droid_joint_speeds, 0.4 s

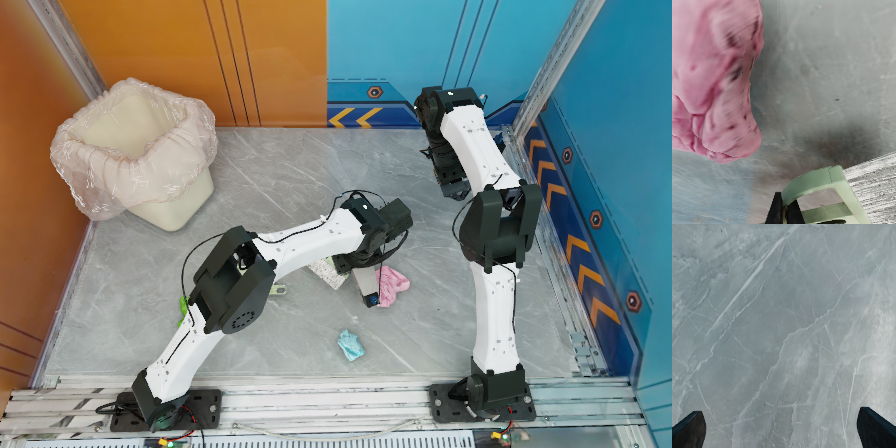R joints 9 134 133 -90 23 92, 451 -301 140, 5 -40 -92, -99 -12 -1, 91. L joints -56 132 111 -64 -14 106, 297 -59 45, 25 8 -96, -31 95 -1, 4. Camera -110 1 851, 53 -3 -85, -3 -100 2

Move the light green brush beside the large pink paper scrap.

[0.00, 0.00, 0.00, 0.00, 0.00, 0.00, 0.01, 0.00, 0.03, -0.07, 0.09, 0.00, 0.00, 1.00]
